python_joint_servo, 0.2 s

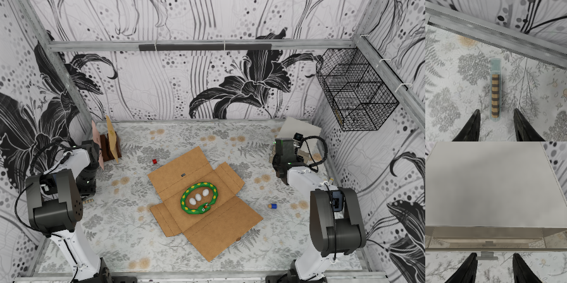R joints 4 97 57 -5 28 22, 440 -358 115, 66 -43 -62, -52 -86 4, 40. L joints 14 112 78 -60 -28 -97, 312 467 66, -17 47 -87, 94 34 0, 39. Camera -117 -38 910, 63 0 -78, -1 -100 0
right.servo_j([0.062, 1.693, 0.994, -0.083, 0.489, 0.386])
right.gripper.move(0.040)
left.servo_j([0.241, 1.962, 1.365, -1.052, -0.481, -1.693])
left.gripper.move(0.039)

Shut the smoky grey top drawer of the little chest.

right.servo_j([0.050, 1.699, 1.016, -0.020, 0.464, 0.367])
left.gripper.move(0.040)
